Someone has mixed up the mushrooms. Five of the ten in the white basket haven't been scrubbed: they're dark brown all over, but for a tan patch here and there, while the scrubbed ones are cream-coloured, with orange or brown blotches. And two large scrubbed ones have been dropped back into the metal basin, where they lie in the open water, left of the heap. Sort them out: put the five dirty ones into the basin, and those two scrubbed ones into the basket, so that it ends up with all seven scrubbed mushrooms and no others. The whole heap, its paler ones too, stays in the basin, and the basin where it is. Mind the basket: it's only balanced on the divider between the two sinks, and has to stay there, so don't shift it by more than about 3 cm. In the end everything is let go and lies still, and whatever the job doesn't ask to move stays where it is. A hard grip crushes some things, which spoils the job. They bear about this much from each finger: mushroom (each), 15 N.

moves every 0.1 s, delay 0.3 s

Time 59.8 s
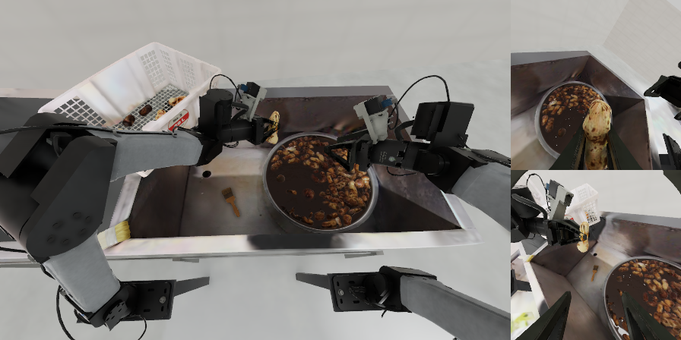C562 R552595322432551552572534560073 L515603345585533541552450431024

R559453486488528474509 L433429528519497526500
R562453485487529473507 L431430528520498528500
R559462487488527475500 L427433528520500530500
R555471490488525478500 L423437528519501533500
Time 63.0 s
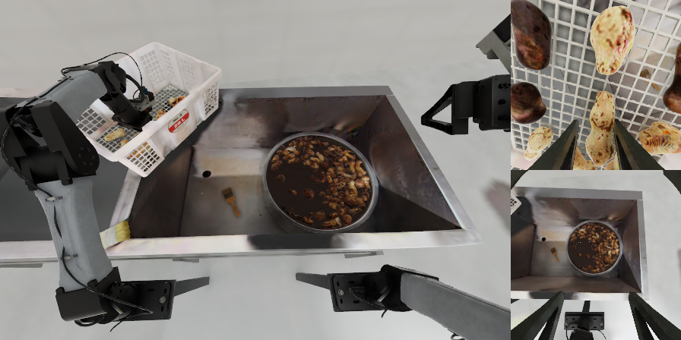C562 R586560309499586550600499504090 L399638366495599515595509471047

L500495500
L500490500
L500477500
L500463501
L493453510509498500500
L486451515513495500500
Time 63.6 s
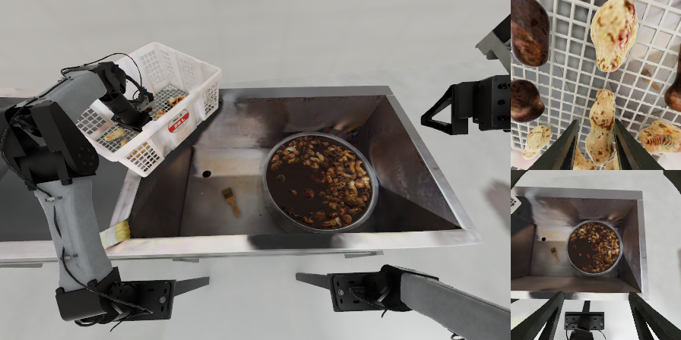C562 R586560309499587550600499504090 L400638365495599512595508471047

L472460519522488499507
L462460527532483498507
L463464520531482495507
L470472512526483493500
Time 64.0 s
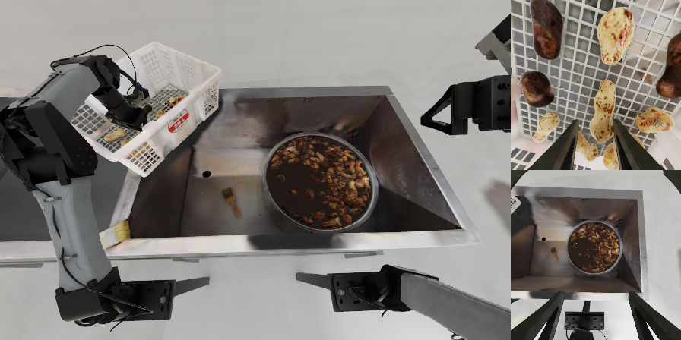C562 R586560309499587550600499504090 L397633366495599516596509475049

L484480508519489492505
L494482505514493493500
L501478504510497495500
L503472505508499497500
